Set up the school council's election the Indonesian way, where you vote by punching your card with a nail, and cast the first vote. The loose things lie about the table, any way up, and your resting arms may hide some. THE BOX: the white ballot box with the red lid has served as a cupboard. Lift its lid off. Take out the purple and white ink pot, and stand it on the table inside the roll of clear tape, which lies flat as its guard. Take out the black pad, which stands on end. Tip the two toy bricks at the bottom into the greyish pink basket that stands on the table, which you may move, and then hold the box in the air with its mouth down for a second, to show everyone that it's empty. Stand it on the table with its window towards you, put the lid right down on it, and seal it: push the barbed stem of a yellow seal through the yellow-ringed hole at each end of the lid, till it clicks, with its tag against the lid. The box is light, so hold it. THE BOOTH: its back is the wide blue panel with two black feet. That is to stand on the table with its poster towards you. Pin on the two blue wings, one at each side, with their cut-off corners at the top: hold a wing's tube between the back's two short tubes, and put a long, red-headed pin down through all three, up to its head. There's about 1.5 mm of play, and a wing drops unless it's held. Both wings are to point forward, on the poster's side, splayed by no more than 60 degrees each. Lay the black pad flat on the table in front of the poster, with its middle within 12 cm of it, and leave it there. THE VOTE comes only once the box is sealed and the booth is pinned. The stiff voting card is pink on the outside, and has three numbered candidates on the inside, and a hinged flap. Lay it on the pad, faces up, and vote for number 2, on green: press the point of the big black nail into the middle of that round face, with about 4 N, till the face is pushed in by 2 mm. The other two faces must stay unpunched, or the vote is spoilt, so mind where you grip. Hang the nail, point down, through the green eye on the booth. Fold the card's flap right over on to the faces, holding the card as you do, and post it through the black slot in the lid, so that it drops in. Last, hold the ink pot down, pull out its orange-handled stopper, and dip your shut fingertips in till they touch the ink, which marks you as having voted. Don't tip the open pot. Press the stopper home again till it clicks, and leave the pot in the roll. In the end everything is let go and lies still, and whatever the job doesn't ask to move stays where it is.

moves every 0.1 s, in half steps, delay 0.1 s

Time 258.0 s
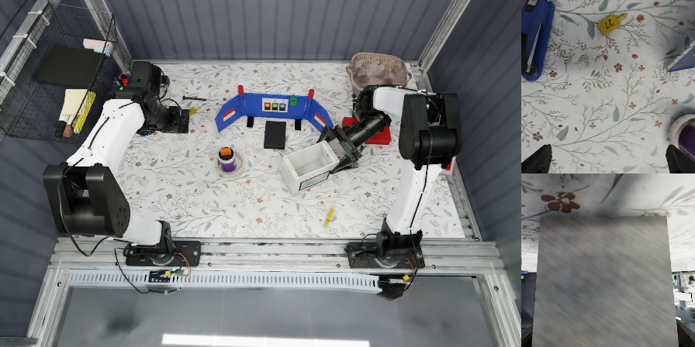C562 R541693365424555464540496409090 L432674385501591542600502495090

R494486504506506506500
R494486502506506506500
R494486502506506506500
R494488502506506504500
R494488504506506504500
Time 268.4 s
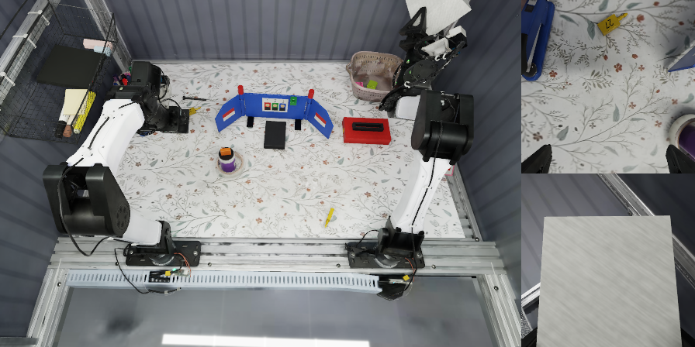C562 R612628438531447579582557506080 L432674385501591542600502495090

R457448476494514428490
R459458478495514434490
R461466480495512440490
R471472479498508456490
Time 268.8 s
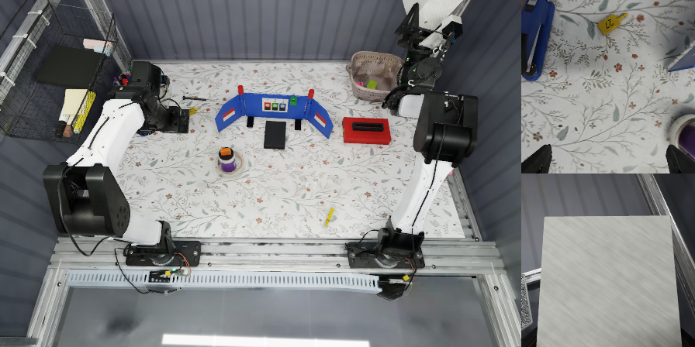C562 R608623438520444580595530497080 L432674385501591542600502495090

R479480481498504470490
R487484481501500482490
R491488482501500488490
R495488482502498492490
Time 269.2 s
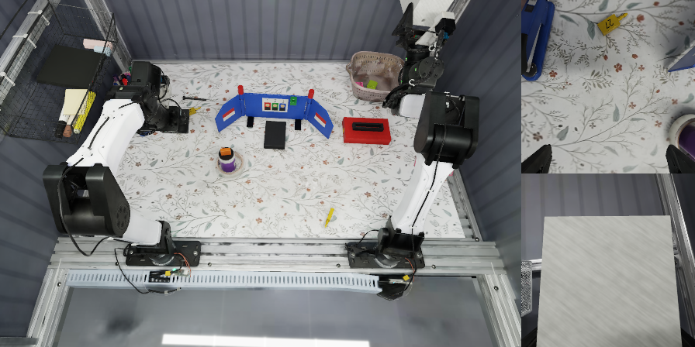C562 R605622438514443581599515494080 L432674385501591542600502495090

R495488482
R497488482
R497486482
R497486482
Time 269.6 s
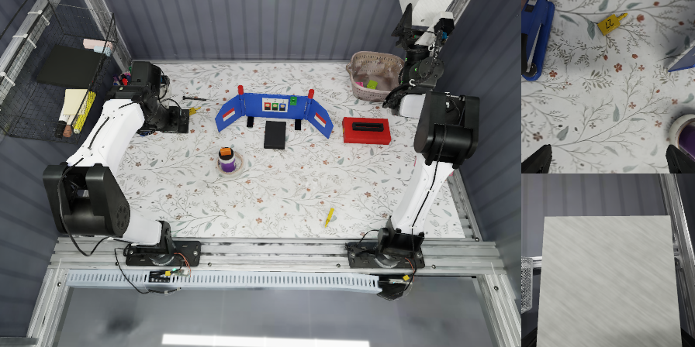C562 R605622438513443581599513493080 L432674385501591542600502495090

R497486482
R497486480
R497486480
R497486484
R499488486
R499490488
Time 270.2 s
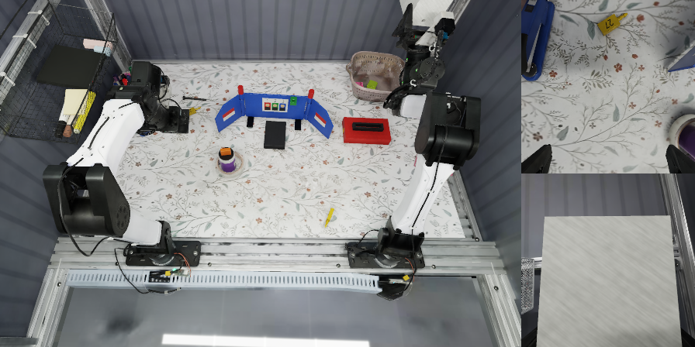C562 R604621437513443581599513493080 L432674385501591542600502495090

R499490488
R497490488
R497490488
R497490488
R497490488
R497490488
R499490488
R500492492
R500494494
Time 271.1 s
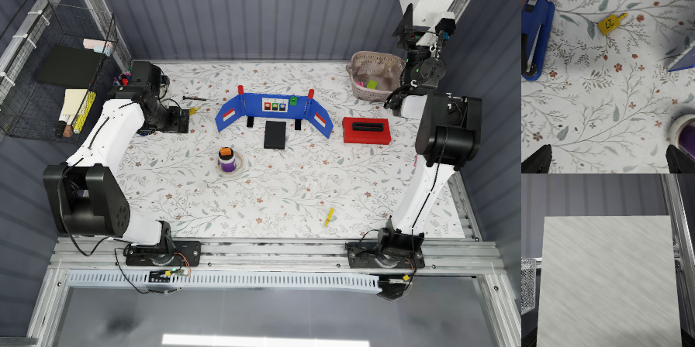C562 R604621436512443581599512494080 L432674385501591542600502495090

R500496496
R500496496
R500496496
R500496496
R500496496
R500496496
hold
